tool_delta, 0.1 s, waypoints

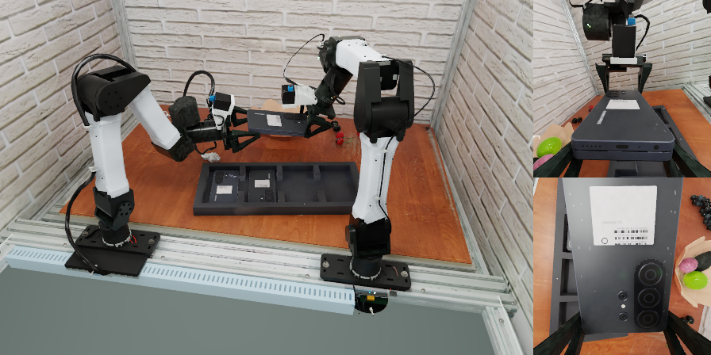R 107 496 926, -41 89 18, -10 -24 97, 78. L -32 492 910, 99 -9 9, 11 22 -97, 78. Camera 701, 0 59 81, 100 0 0

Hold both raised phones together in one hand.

R500501501500500500459 L501500500500500500513
